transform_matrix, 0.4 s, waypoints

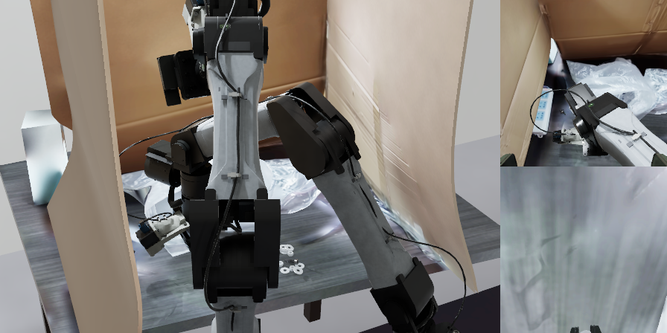R 368 63 32, 1 0 -100, 100 0 1, 9. L 269 90 424, 84 -2 -54, -3 -100 0, 92. Camera -669 438 844, 79 -37 -49, -42 -91 0
right matrix: -0.002 1.000 0.014 0.368 1.000 0.002 -0.001 0.063 -0.001 0.014 -1.000 0.032; gripper: 0.009
left matrix: 0.536 -0.027 0.844 0.269 -0.017 -1.000 -0.021 0.090 0.844 -0.003 -0.536 0.424; gripper: 0.092

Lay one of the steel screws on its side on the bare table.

right matrix: -0.002 1.000 -0.008 0.365 1.000 0.002 -0.012 0.065 -0.012 -0.008 -1.000 0.022; gripper: 0.002
left matrix: 0.535 -0.029 0.845 0.269 -0.019 -1.000 -0.022 0.090 0.845 -0.004 -0.535 0.424
